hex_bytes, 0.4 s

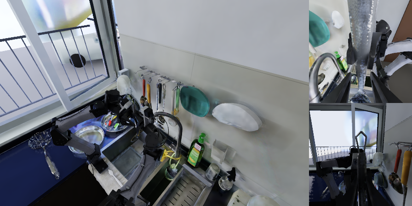R -100 484 508, -68 -28 67, 70 0 71, 18. L -101 544 509, 82 14 -55, -55 -1 -83, 45. Camera 984, 0 63 77, 100 1 0

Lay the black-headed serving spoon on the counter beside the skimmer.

8027FC8018057FD7FBFFF8017FF804800800800FFF
